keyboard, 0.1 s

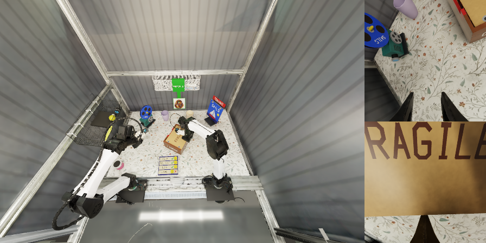R 30 799 445, -1 100 1, 48 -1 88, 0. L -318 672 398, 13 77 63, 58 45 -67, 36. Camera 901, -2 78 63, 100 2 0

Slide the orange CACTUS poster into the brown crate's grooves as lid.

R> a1 r1
